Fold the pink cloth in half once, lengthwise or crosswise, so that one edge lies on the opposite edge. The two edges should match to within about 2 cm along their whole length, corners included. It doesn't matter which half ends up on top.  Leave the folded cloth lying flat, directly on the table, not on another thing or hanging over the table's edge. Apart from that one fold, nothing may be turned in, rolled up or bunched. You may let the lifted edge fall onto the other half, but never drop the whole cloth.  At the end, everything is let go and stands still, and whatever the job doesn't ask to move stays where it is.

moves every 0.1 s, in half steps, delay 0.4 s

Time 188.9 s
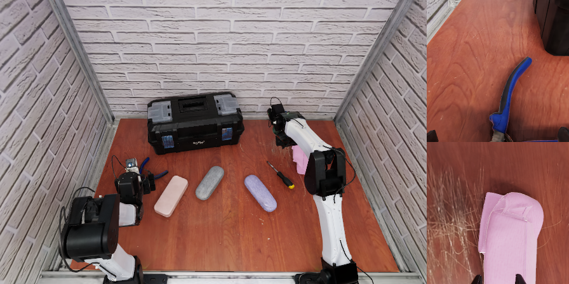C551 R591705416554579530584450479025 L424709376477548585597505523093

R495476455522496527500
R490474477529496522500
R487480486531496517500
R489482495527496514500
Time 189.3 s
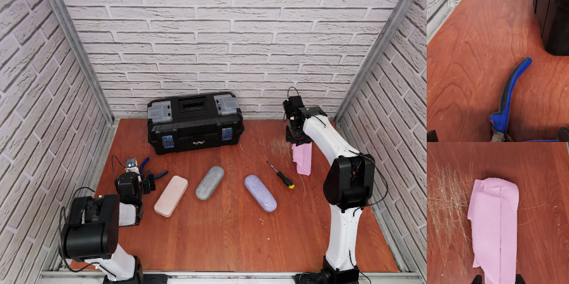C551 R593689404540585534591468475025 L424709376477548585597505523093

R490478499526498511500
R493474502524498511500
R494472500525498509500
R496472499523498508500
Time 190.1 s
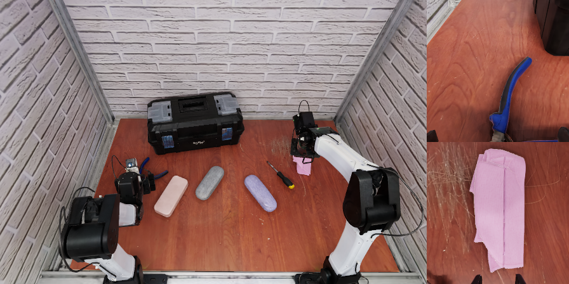C551 R592693393530585543594481474025 L424709376477548585597505523093

R497466510515500506500
R498468508514500504500
R498468508514500504500
R497468505514500504500
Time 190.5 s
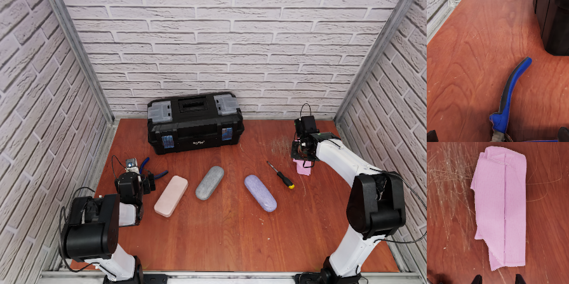C551 R592694392528584546595483473025 L424709376477548585597505523093

R498468506512500503500
R497470505512500503500
R497470503511500505500
R497470503512500503500
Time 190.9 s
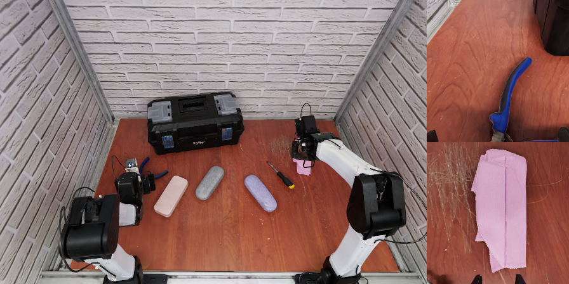C551 R592693392528584547595483473025 L424709376477548585597505523093

R497470503512500503500
R497470503512500503500
R499470504512500503500
R499470504512500503500
R497472503509500505500
R497478503507500504500
R497482503507500504500
R497482503507500504500
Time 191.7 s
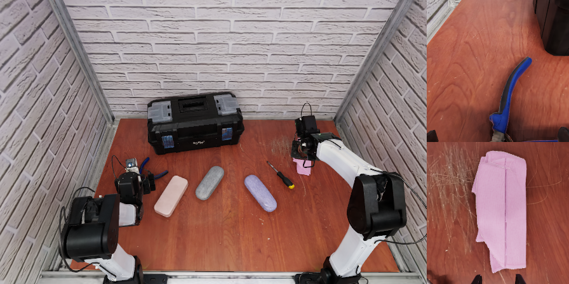C551 R592693393528583548595484473025 L424709376477548585597505523093

R497482503507500504500
R499482504507500504500
R497482503507500504500
R499482502506500502500
R499486502
R499486502
R499486502
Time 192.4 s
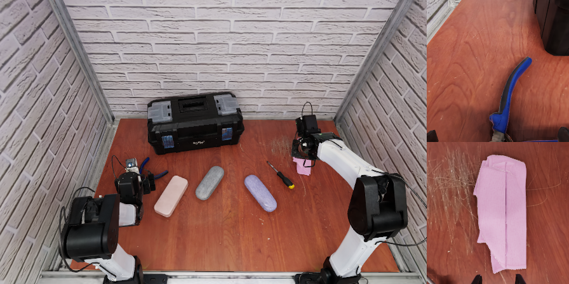C551 R592692393527583549595485473025 L424709376477548585597505523093

R499486502
R499486502
R499486502
R499488502
R499490502
R499494502
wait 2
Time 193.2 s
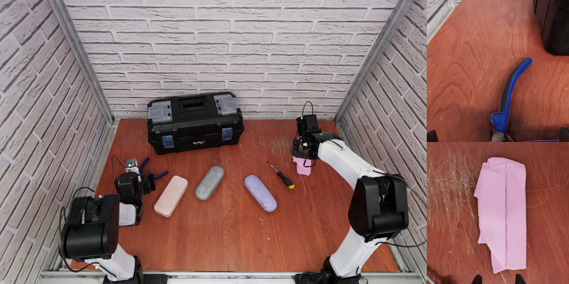C551 R592691393527582550595485473025 L424709376477548585597505523093

hold
hold
hold
hold
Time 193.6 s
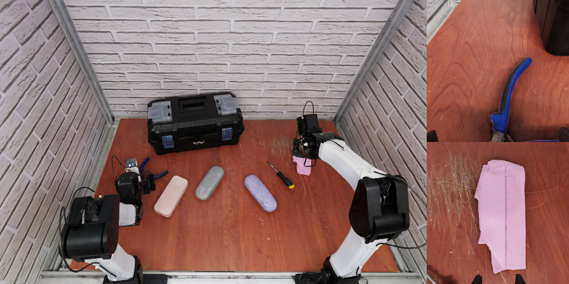C551 R592690393527582551595486472025 L424709376477548585597505523093

hold
hold
hold
hold
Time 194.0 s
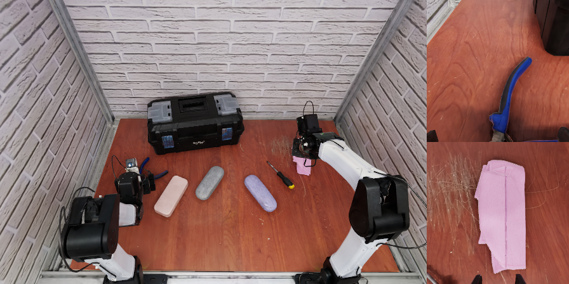C551 R592690393527582551595486472025 L424709376477548585597505523093

hold
hold
hold
hold
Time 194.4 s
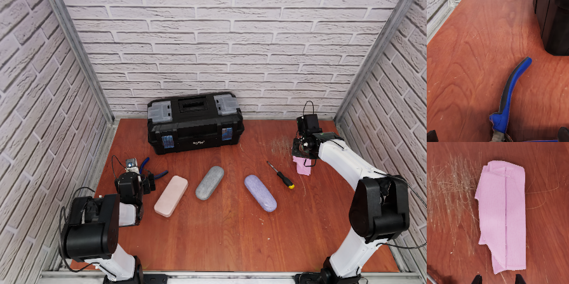C551 R592690393527582551595486472025 L424709376477548585597505523093

done
